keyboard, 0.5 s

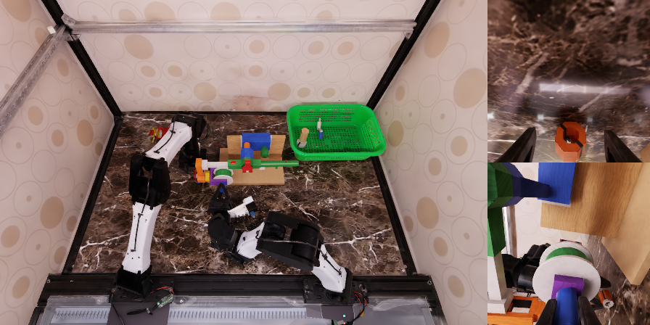R -71 789 387, -1 1 100, 15 99 -1, 18. L -190 888 520, 1 99 -15, 100 0 5, 60. Camera 912, 0 85 53, 100 0 0

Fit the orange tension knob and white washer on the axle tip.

R> x7 L> r1 w1 x60
